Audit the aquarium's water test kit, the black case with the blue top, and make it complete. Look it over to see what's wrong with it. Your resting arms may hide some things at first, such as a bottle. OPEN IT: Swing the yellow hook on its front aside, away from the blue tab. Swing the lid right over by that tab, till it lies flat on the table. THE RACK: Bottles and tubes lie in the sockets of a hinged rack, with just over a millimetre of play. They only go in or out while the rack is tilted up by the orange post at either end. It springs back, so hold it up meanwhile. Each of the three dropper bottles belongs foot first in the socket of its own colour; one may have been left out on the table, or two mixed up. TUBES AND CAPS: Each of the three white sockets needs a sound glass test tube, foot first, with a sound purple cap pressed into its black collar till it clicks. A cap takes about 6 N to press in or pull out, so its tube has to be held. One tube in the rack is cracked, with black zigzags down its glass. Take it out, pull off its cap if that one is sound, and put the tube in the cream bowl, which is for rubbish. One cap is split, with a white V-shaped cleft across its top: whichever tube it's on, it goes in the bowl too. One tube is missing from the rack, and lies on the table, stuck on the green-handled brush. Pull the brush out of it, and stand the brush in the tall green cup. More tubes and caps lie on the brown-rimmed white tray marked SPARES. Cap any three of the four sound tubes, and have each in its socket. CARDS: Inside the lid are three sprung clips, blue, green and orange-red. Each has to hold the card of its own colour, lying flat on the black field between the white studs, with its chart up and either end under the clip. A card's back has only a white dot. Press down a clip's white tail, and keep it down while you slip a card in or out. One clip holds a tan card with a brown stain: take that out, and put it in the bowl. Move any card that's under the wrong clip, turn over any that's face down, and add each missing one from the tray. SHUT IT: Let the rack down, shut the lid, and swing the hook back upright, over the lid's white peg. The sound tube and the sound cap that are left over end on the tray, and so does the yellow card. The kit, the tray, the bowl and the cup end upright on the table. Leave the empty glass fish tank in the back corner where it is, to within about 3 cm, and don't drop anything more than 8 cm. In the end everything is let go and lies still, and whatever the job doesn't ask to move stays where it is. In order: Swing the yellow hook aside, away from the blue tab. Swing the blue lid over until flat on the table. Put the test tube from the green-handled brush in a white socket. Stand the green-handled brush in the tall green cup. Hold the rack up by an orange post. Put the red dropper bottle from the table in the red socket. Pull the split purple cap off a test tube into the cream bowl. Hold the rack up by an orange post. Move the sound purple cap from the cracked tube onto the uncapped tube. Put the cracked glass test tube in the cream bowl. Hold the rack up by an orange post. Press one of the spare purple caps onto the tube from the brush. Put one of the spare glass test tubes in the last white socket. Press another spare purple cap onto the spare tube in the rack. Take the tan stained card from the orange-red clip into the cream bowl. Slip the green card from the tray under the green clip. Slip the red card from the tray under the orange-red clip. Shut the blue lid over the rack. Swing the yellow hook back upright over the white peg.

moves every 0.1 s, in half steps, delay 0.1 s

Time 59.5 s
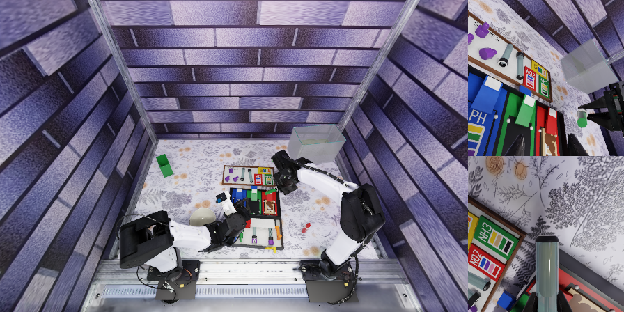C550 R557698370500596527545524414016 L515687349538524589566425493037

R422490489507490526490 L548482484502496470500
R439492496505494521490 L531484491503494477500
R457496500503496515490 L524488506502494483500
R470500502503498513490 L520492515502494487500
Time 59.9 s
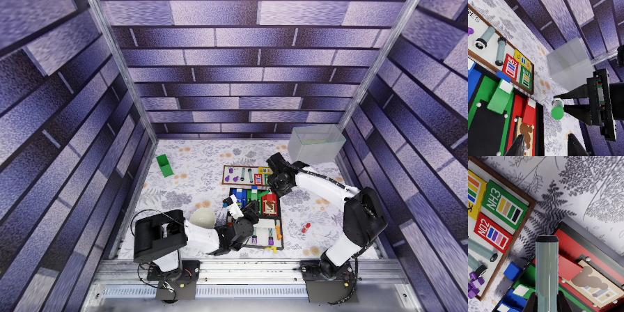C550 R549696367491595530547530417016 L522686346541519589556418492037

R477500506501498512490 L519494519503496490500
R478500504501498512490 L518496518501496494500
R478500504502498510490 L514498521
R479500505502498510490 L514498521502498496500
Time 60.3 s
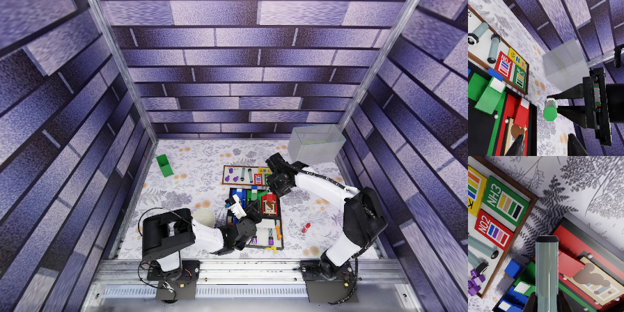C550 R547696367490595530546531417016 L526686347541517590552415492037

R482500504503498508490 L515502519
R486502502502498505490 L514506516
R490502502 L512502513
R496500500 L509498509
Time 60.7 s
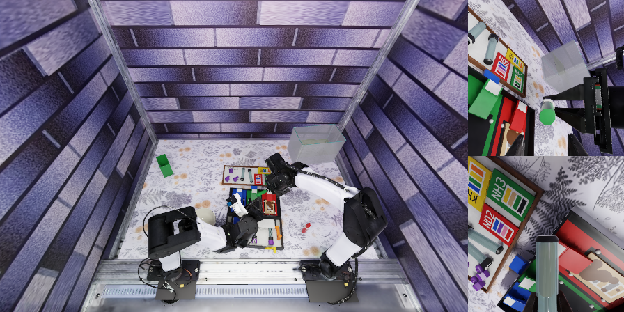C550 R545696368486594531546533418016 L527686349540516590551414492037

L505498507
L504500506
L502502505
L501504503
